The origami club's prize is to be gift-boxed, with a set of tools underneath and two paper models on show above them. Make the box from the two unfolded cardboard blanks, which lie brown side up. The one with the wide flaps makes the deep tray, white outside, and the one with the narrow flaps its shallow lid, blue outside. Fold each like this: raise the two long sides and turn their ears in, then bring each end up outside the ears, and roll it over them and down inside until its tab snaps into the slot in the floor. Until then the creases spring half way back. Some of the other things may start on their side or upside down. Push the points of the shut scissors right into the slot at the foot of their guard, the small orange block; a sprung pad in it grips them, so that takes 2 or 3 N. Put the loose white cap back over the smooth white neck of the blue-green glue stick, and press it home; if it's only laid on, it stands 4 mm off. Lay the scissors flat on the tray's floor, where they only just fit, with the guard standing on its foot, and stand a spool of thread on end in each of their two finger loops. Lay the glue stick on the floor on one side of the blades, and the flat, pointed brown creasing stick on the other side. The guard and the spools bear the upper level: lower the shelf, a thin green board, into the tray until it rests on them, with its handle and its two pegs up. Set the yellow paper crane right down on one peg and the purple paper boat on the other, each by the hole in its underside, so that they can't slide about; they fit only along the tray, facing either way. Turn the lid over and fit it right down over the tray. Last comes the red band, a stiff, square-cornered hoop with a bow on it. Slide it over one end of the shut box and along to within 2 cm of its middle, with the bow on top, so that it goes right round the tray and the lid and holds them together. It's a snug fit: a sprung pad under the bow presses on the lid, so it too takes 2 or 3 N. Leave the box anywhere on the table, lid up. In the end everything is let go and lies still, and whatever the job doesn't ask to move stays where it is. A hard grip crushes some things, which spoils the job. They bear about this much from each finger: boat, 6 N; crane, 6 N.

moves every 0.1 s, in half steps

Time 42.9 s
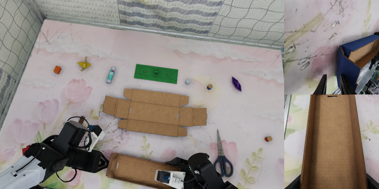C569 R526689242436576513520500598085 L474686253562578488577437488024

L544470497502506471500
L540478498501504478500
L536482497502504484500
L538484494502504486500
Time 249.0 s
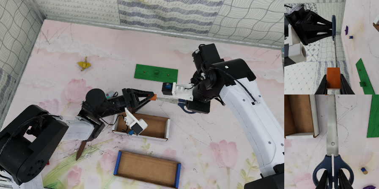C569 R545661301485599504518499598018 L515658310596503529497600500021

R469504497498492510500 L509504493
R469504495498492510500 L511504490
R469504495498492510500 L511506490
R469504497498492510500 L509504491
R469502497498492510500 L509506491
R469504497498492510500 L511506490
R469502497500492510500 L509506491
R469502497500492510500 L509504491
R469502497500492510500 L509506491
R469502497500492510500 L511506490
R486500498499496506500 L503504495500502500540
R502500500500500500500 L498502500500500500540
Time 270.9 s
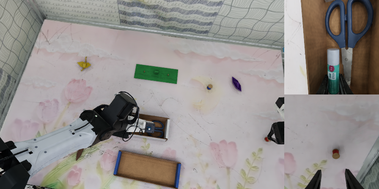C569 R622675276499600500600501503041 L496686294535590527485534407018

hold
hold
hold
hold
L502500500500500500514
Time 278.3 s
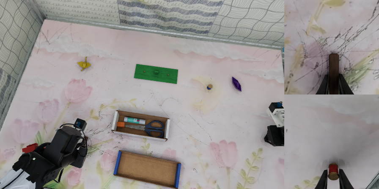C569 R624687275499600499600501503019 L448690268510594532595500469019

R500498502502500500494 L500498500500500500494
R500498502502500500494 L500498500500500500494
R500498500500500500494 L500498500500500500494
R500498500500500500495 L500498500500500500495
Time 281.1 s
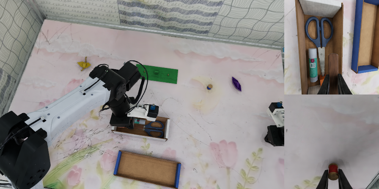C569 R624687275499600499600501503017 L496674286528590467486470406015

L499500496
hold
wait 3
L500524498
L499540496
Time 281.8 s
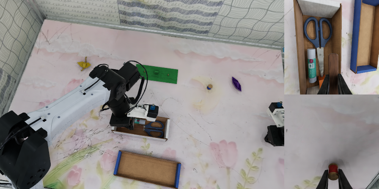C569 R624687275499600499600501503017 L496674285529590466486469406015

L499554494
L499546496
L502540502
L505532503
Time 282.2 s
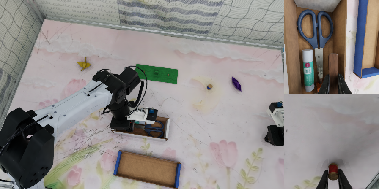C569 R624687276499600499600501503017 L495680284528590465486468406015

L504532501
L502532500
L502530502
L502528500
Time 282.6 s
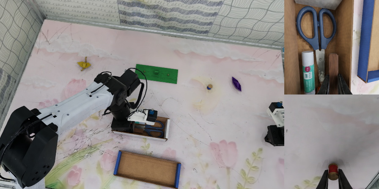C569 R624687276499600499600501503017 L496684284528590466486469406015

L500528500
L500528498
L500522500
L500516500
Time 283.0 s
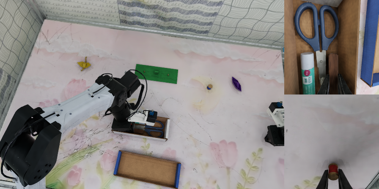C569 R624687276499600499600501503017 L496686284528590466486469406015

L500512500
L500510498
L498510498
L498508498
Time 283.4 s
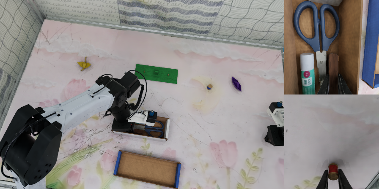C569 R624687276499600499600501503017 L496687284529590466486469406015

L500504500
hold
hold
hold
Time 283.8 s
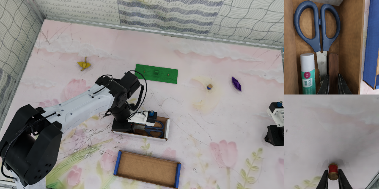C569 R624687276499600499600501503017 L496687284529590467486469406015

hold
hold
L498500498500498500514
L498500498498500500506
R500468500
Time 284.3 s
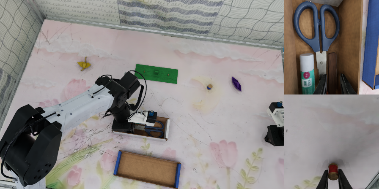C569 R624687276499600499600501503017 L496687284530589466486469406025

R498438500502502500500 L498502500
R468414501504504499500 L494488503
R433406498502506502500 L489476508
R384432495497508505500 L489448510
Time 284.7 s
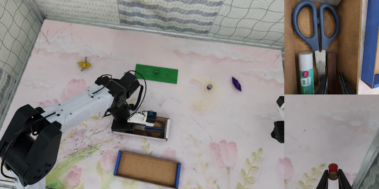C569 R620673278502600505600497503017 L495687284529589465487468406022

R348458501493508507500 L490422514
R334478499493512507500 L496390511
R335490491491516507500 L494366503
R339494490493522507500 L505380532509496495500
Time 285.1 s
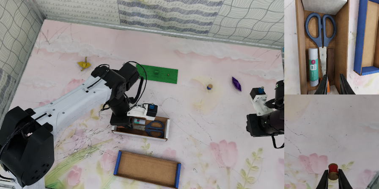C569 R594666282500600507600499506017 L496675287529589466487468406022

R343494493495524505500 L515408558513490490500
R344498495494526503500 L527458601518480483500
R348500497496526503500 L538500630519472479500
R351498502498528500500 L551530650520468475500
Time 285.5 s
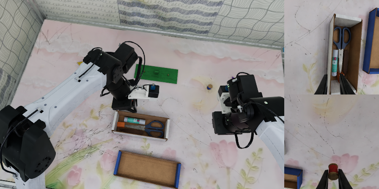C569 R566664282498600507600501502017 L499669302538590478494478403022

R354498510500528500500 L565534662526468470500
R352508514498526498500 L577522672531468465500
R354518512493526497500 L582510680534468460500
R356524510493524495500 L576500665533470463500
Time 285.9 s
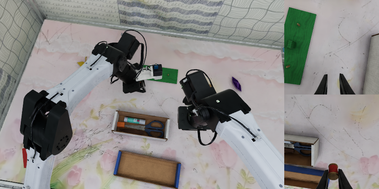C569 R539661286497599510600503498017 L508678326550586495508489401022

R358526509493524495500 L565498646529472465500
R385534505495522495500 L551490612522478472500
R413542503495522493500 L544482590521484477500
R461556498495520491500 L532476562515490481500
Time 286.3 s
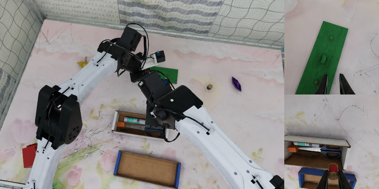C569 R518663287496599511600504493017 L514682341558581508518497402022

R488564500497518490500 L522474539512494484500
R506554499497514492500 L516472526508496489500
R508546501499510492500 L513474522508498489500
R507536503499506492500 L513476520507498491500
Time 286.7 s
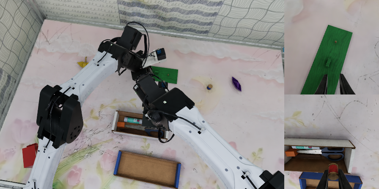C569 R517667287498599511599503488017 L515681343559580510520498402022

R506532501499504492500 L513476518507500491500
R508532501497504492500 L511478517507500493500
R508532499495504493500 L506488511505500495500
R506530497495504493500 L503498506
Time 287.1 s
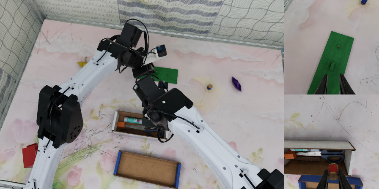C569 R517669288499599510599502487017 L516678345562577513520500402022

R504522497497502494500
R504510497
hold
hold
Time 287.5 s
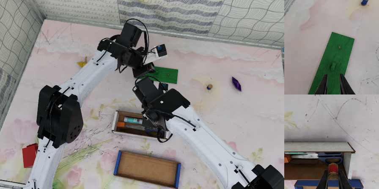C569 R518671287502600509599500486017 L516678345562577513520501402022

hold
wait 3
R500518502508500499500 L500502498498500500521
R498532502516500500500 L500502498498500500521
R499538504520500499500 L500500498498500500511
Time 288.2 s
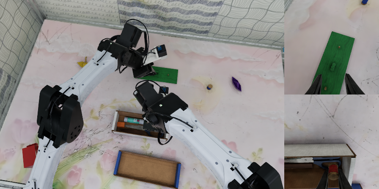C569 R520678286505599509599496486017 L516679345562577513520500402041

R490508512521500503500 L498498498
R482490525525500506500 L500496500
R482484525526500508500 L500496500
R489492518523500505500
